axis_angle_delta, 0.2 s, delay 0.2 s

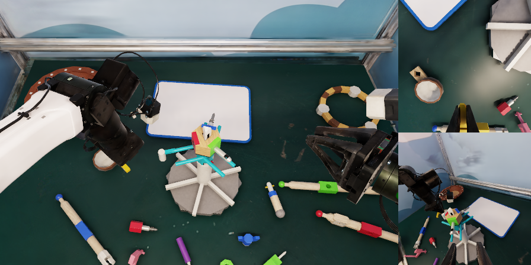R 236 -178 330, 69 68 -22, 65 -73 -21, 22. L 326 163 125, 16 -9 -98, -67 -74 -4, 10. Camera 4 10 703, 54 -1 -84, -1 -100 1

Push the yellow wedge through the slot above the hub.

right position: 0.7 0.7 1.5; rotation: 0.60 0.16 -0.78 3.0; gripper: 2.3
left position: 1.8 -1.1 6.8; rotation: -0.44 -0.68 0.59 14.8; gripper: 0.0
